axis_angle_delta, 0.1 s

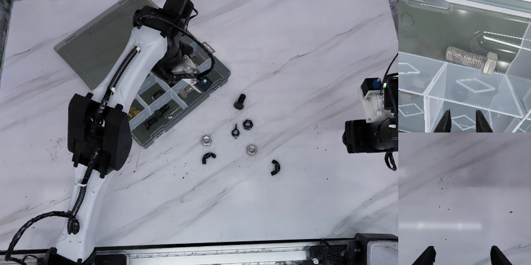R 252 -319 127, 25 0 -97, 2 -100 0, 59. L 473 87 57, 13 -6 -99, -75 64 -14, 29. Camera 12 40 901, 33 -1 -94, -4 -100 0

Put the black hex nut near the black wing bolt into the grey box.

right gripper: 6.0
left position: -1.9 -2.0 5.9; rotation: -0.54 -0.25 0.80 5.4; gripper: 3.1
